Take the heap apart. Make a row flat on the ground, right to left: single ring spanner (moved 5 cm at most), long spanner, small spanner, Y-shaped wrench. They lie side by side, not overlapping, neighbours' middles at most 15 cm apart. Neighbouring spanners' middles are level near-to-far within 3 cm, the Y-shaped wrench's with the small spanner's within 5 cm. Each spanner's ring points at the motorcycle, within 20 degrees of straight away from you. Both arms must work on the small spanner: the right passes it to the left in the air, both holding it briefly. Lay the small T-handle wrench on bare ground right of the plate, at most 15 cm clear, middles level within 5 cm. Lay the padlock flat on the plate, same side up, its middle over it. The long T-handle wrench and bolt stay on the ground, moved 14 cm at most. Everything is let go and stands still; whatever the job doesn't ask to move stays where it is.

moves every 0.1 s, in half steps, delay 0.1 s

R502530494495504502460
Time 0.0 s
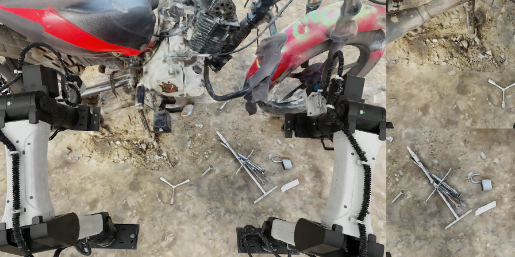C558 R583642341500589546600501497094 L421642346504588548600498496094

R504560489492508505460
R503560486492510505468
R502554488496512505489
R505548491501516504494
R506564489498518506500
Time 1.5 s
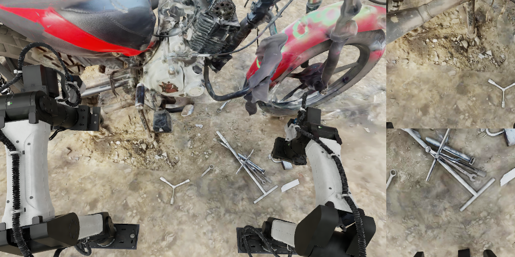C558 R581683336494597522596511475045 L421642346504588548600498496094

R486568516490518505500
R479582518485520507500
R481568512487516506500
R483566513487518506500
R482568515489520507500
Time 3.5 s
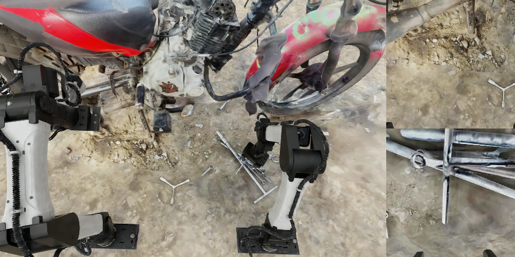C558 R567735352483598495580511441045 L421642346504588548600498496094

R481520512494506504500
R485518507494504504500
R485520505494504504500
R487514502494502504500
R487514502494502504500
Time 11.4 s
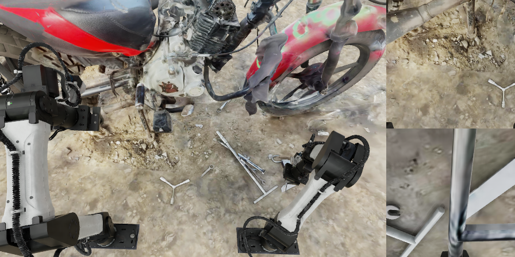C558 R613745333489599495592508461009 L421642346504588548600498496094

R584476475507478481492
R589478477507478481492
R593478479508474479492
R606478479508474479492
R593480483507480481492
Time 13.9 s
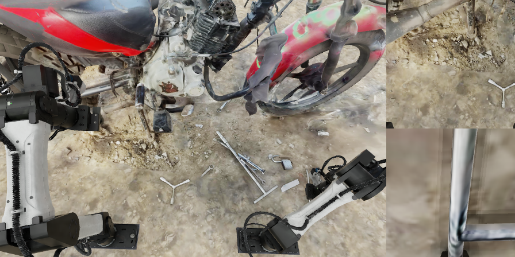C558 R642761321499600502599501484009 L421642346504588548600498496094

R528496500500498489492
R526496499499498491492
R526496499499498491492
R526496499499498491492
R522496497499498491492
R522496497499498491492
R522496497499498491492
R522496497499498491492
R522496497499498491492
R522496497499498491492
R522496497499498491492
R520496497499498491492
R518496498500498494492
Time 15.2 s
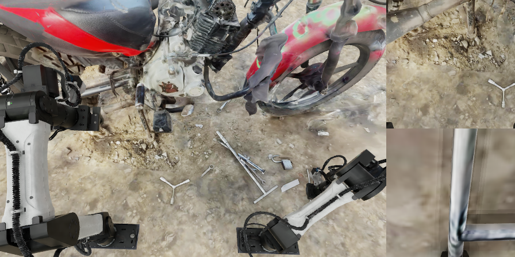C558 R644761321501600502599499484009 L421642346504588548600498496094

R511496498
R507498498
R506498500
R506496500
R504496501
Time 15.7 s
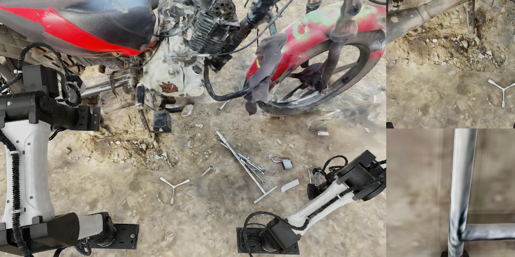C558 R645761321503600502599498485009 L421642346504588548600498496094

R504498501
R504498501
R504498499
R504498499
R504498501
R504498501
R504498501
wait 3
R503498499500500500526
R501498498500500500527
R501498498500500500521
R495500496
R491500495
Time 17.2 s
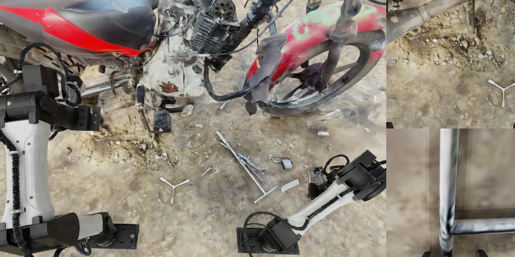C558 R647761321504600503599496485034 L421642346504588548600498496094

R491500495
R491500495
R491500495
R491500495
R491500495
R491500495
R491500495
R491500495
R491500495
R491500495
R491500495
R491500495
R491500495
R491500495
R493500495
R495500496
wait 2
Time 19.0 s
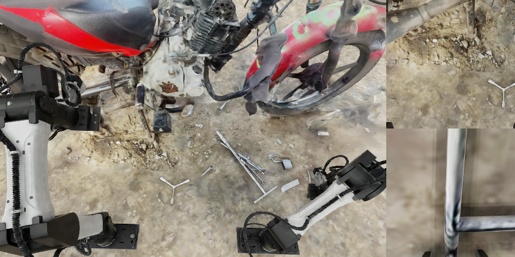C558 R646761321503600502599497485034 L421642346504588548600498496094

hold
R500468500
R500438500
R495400515500498500536
R497372533501496496536
R483398558501492498520
R464436574499490502500
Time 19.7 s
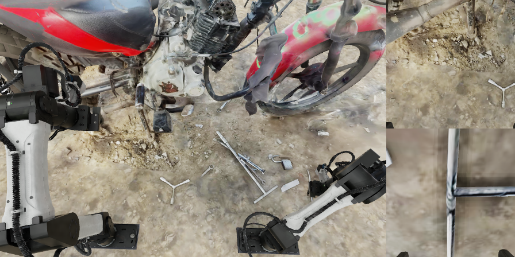C558 R645748321503600502599497486069 L421642346504588548600498496094

R453468587499488504500
R451478588499490504500
R458480591499492502500
R462482593499494502500
R476490566
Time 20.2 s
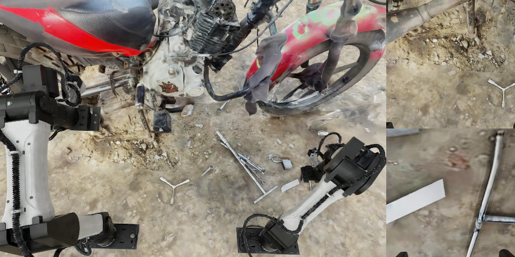C558 R636741339502600502600498498069 L421642346504588548600498496094

R469500561497498503500
R461506560493496506500
R456504573495494507500
R462502563497494503500
R465506555497496503500
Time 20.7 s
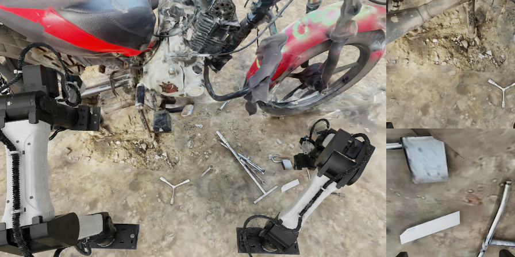C558 R631739350502600501600498503069 L421642346504588548600498496094

R470512547496498505500
R473516550496498505500
R474514542
R477520534
R482524525499500504500
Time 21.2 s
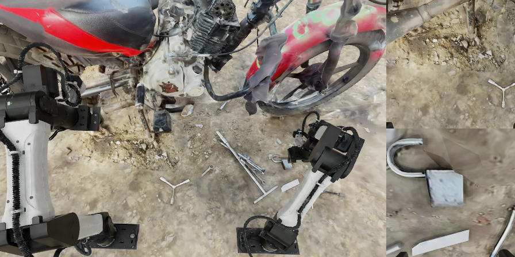C558 R626739357500600499600500507069 L421642346504588548600498496094

R487524523
R488526521
R490524522
R489524524
R491526524
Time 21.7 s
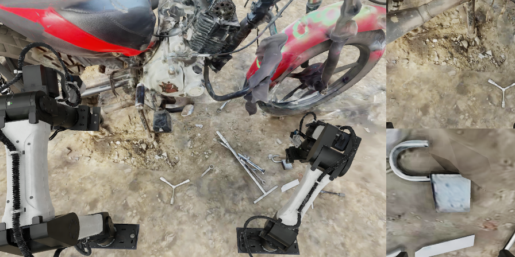C558 R625742357499600497600501507069 L421642346504588548600498496094

R495528526
R496528528
R498524529507500498500
R499516532508500496500
R501512532508500496500
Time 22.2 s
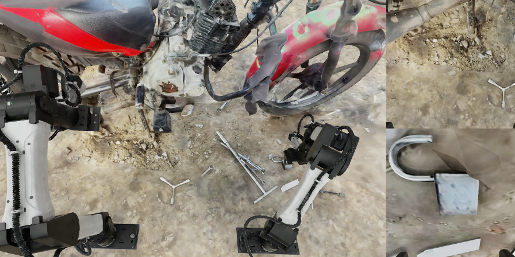C558 R624745357498600496600502507069 L421642346504588548600498496094

R499512532507500498500
R500512530507500498500
R500512530507500498500
R500512530507500498500
R500512530507500498500
R500512530507500498500
R500512530507500498500
R500512530507500498500
R499510525505500498500
R498506518
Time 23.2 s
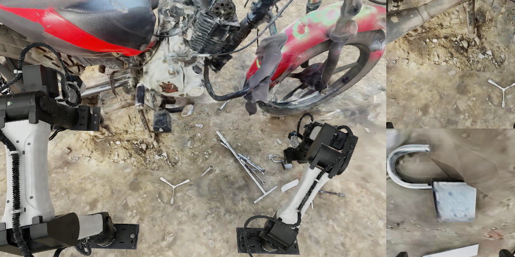C558 R624746359499600497600501508069 L421642346504588548600498496094

R500502511
R502500507
R502500505
R502500505
R501500504
R501500504
R501502504
R501502504
R501500504
R501500504
R501500504
R501500504
R502522505502496501500
R502542505502492501500
R501540503502492501500
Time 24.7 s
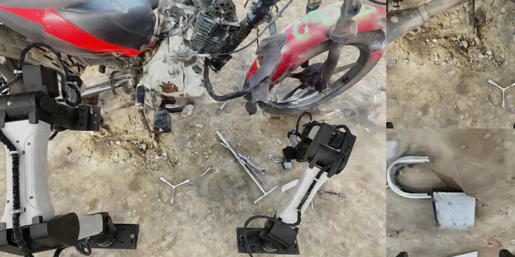C558 R624749361500600498600500508069 L421642346504588548600498496094

R500542500502492501500
R501534504503494499500
R501534504503494499500
R500534500
R500528500
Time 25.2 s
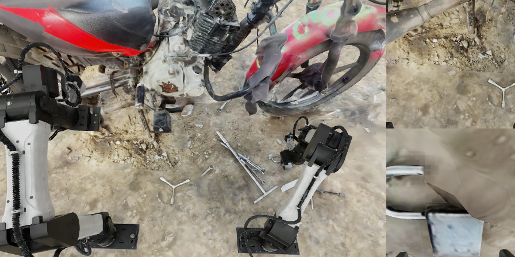C558 R624757360499600498600501509069 L421642346504588548600498496094

R501518503
R501516503
R501516503
R499514502
R499516502
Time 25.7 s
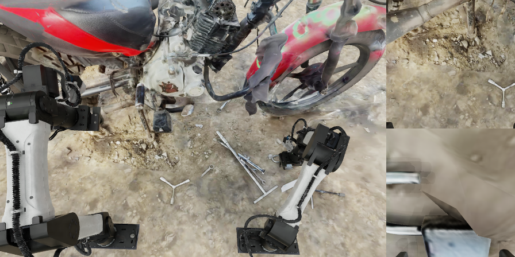C558 R624760360500600498600500509069 L421642346504588548600498496094

R501516503
R501514503
R499510502
R500506500
R498506499
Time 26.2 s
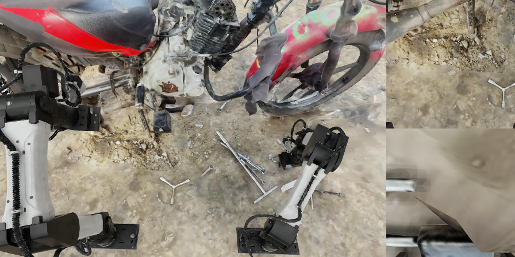C558 R624761361500600498600500510069 L421642346504588548600498496094

R498506499
R498506499
R498506499
R498506499
R498506499
R498506499
R499506497
R497504497
R497504497
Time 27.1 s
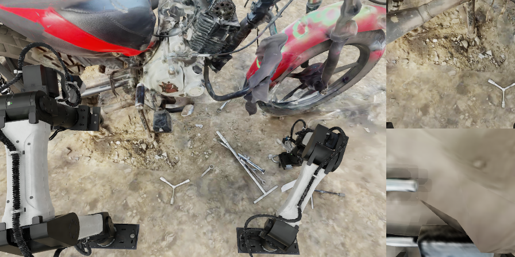C558 R625761361500600498599500511069 L421642346504588548600498496094

R497506497
R497506497499500502460
R497506497499500502460
R495504496499500502460
R496504494499500502460
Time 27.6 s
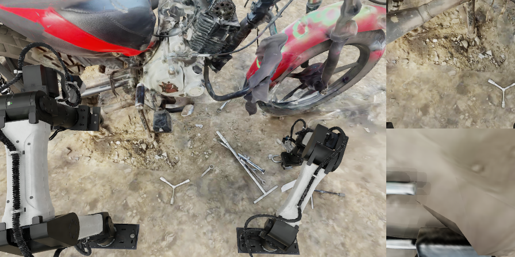C558 R625761361500600499599500512044 L421642346504588548600498496094

R496506494499500502460
R496504494499502502460
R496504494
R495506492
R496506492
R495504492
R495506492
R495506492
R495506492
R495506492
R495504492
R495504492
R495506492
R495504492
R495504492
R495474492
R495442492
R497408486497492501490
R497374478497484501490
R504376472499470502490
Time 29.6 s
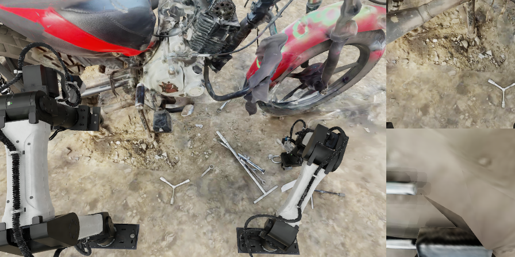C558 R623759359499600497599502515044 L421642346504588548600498496094

R513396471504458499490
R513430460503450499490
R509454446499446502490
R517460449502446501490
R524452464508444496490
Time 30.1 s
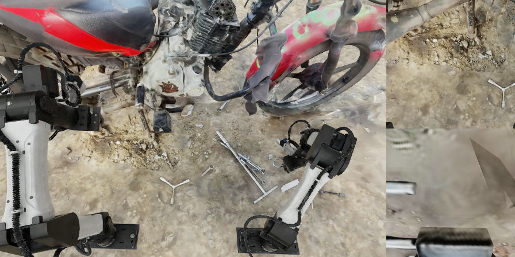C558 R622752352497600494592505540044 L421642346504588548600498496094

R529444474513442494490
R531442479515442495490
R530446477513442494490
R527452472510442495490
R524454468510442495490
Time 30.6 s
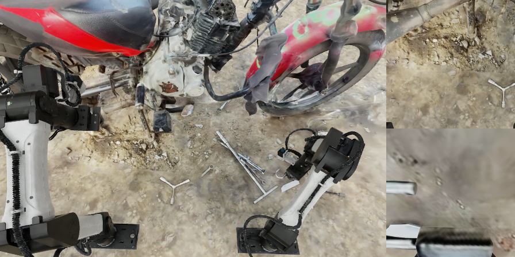C558 R624751343497600495570506571044 L421642346504588548600498496094

R524454468510442495490
R523470477510452495490
R524486486510462495490
R520504497508476495490
R515514501508486496490
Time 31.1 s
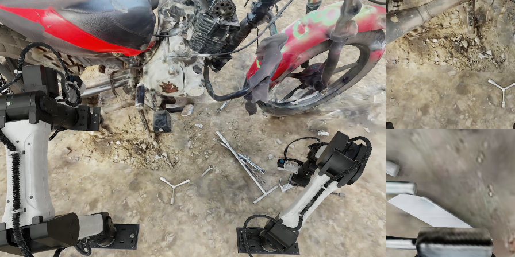C558 R626752338498600497548504588044 L421642346504588548600498496094

R510522497505494498490
R503524491
R502518490
R503506491
R503504491
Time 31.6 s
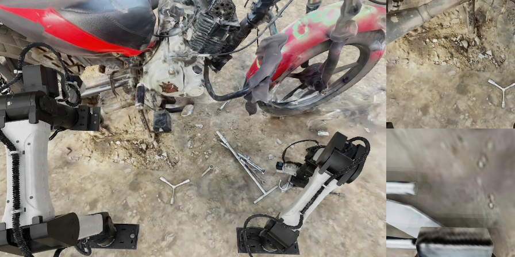C558 R627758339500600499545501589044 L421642346504588548600498496094

R503504491
R502504490
R502506488
R503506491
R503504491
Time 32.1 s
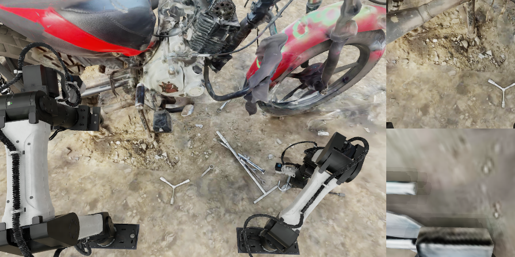C558 R627761338500600499545501589044 L421642346504588548600498496094

R503500491
R503500491
R503500491
R503500491
R503500491
R503500492
R503500492
R503500492
R503500492
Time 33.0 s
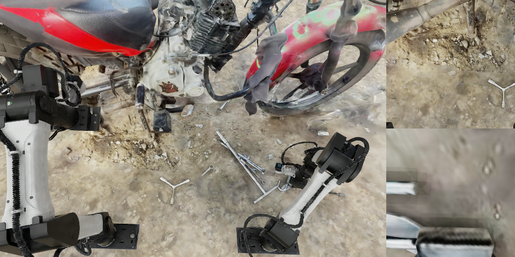C558 R627761338500600499545501589044 L421642346504588548600498496094

R503500492
R503500492
R503500492
R503500492
R503500492498502499531
R503500492498502499531
R503500492498502499528
R493502478492502504500
R493502474490502503500
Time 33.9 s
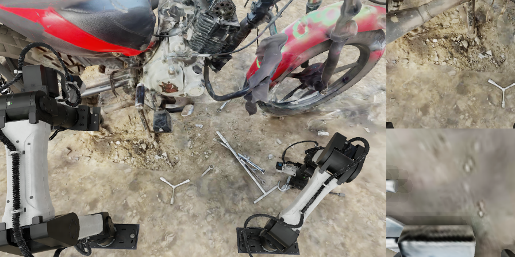C558 R628760341501600503545497589073 L421642346504588548600498496094

R492502476490502503500
R492502476490502503500
R492502476490502503500
R492502476490502503500
R492502476492502504500
R492502476492502504500
R492502476492502504500
R492502476490502503500
R491502478490502503500
R491502478490502503500
R491502478490502503500
R491502478490502503500
R491502478490502503500
R491502478490502503500
R491502478490502503500
R491470478490502503500
R491438478490500503500
R479396482494500504467
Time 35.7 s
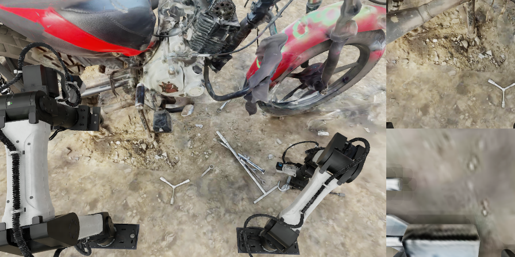C558 R627761338499600499546501589073 L421642346504588548600498496094

R484352515507500498467
R461370526513500500481
R433414527513500505500
R406458523514500509500
R421474529514500509500
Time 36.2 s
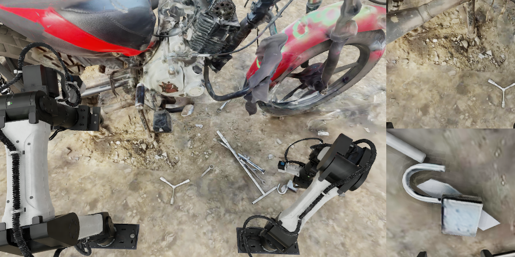C558 R620745332497600495547506588041 L421642346504588548600498496094

R429468542521502508500
R437462556528504504500
R421464558532504505500
R440468565533502503500
R442470570533504503500
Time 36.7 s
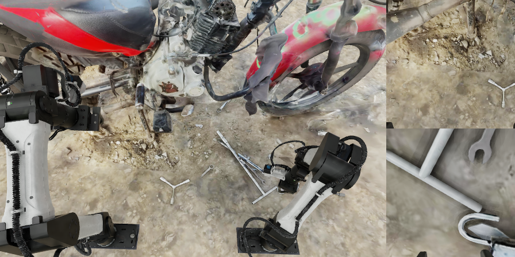C558 R601745326489599491546514588041 L421642346504588548600498496094

R438470571535506502500
R420470569537504505500
R437470568535504504500
R437472573536504507500
R433474573536506507500
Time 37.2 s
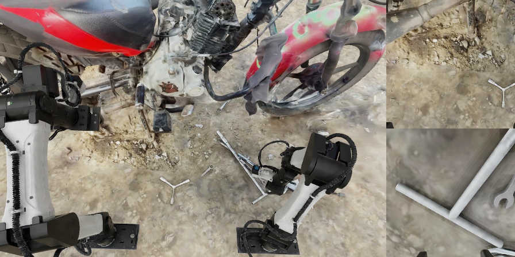C558 R590745326486599493547513587041 L421642346504588548600498496094

R413472570537504509500
R430472570535504509500
R428472574536506511500
R422472574536508513500
R404472571538504514500
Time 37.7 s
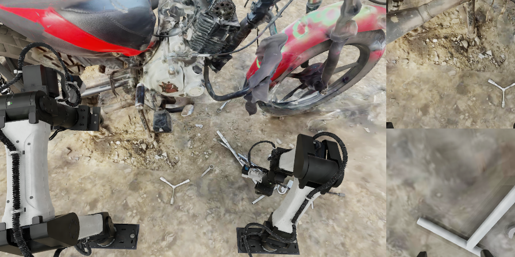C558 R577745325484599497548511587041 L421642346504588548600498496094

R419470570535504515500
R418470572537506516500
R411470574536508517500
R394470570536506519500
R408468571536504519500
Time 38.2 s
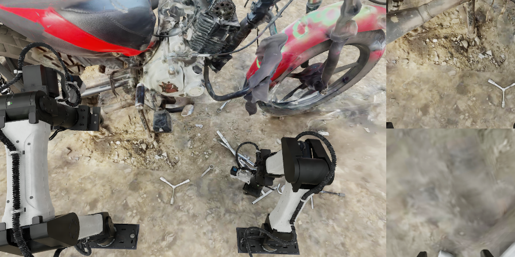C558 R562746324481598500548509587041 L421642346504588548600498496094

R408466571535506521500
R400466570537506522500
R382466567536504524500
R397464567534504523500
R396464569533506527500
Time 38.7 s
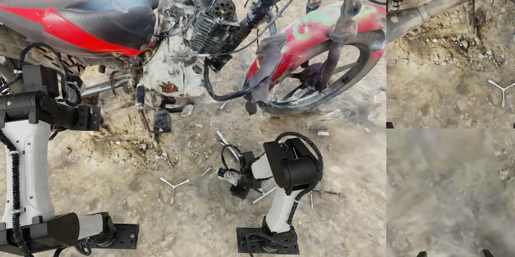C558 R550747324479598504549507587041 L421642346504588548600498496094

R389464564533508527500
R372466558530504528500
R392468552528504527500
R393470553526506527500
R387472552526506527500
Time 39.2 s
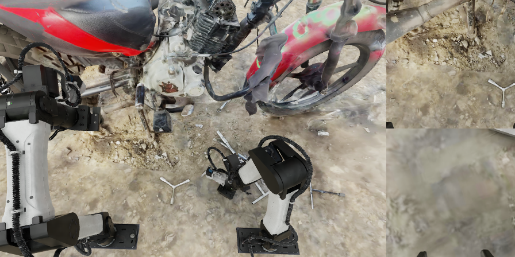C558 R536746326474596511551504586041 L421642346504588548600498496094

R368472547526504527500
R385468554526504527500
R379462564528506529500
R370460563530506530500
R353462557529504532500
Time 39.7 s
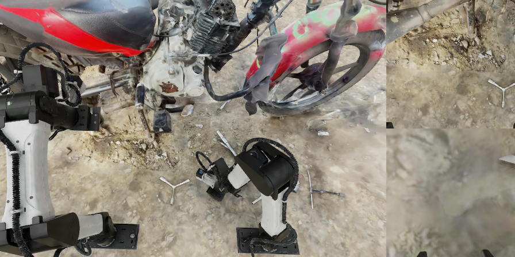C558 R525748324471595513552504585041 L421642346504588548600498496094

R370460553527502531500
R372460553527504531500
R366458551526506533500
R347458546528502534500
R367454543526500533500
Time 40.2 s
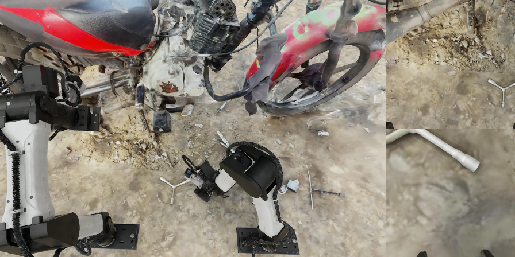C558 R511749325468593518552502585041 L421642346504588548600498496094

R394452546523502532500
R389452542523504532500
R370454540522502534500
R357454537524500534500
R366450534521500535500
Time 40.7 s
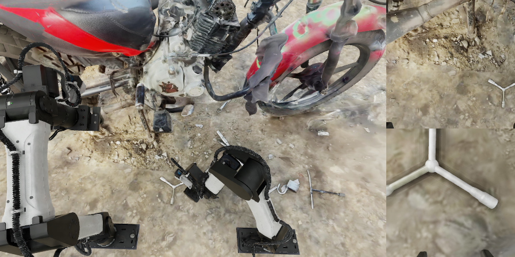C558 R498750326465591522553500585041 L421642346504588548600498496094

R381454535520500533500
R391458535518500532500
R394462534518500532500
R404458531519498530500
R405456531519498530500
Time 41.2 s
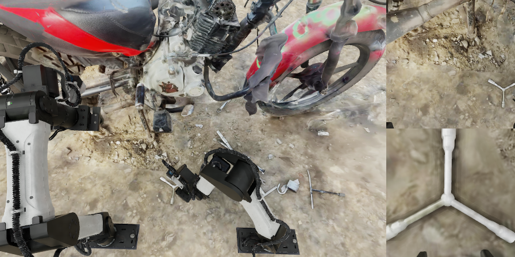C558 R491752327464590524554499584041 L421642346504588548600498496094

R407456532519498530500
R407456532518498532500
R410460531516496531500
R410460531517496530500
R407460532517496530500
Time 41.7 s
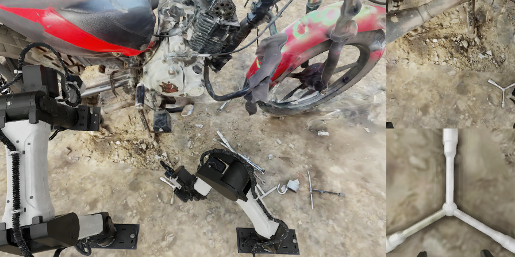C558 R490754328464590525555499583041 L421642346504588548600498496094

R410456531517496530500
R415452529516496531500
R418448526517494530500
R418448526517494530500
R421448524517494530500
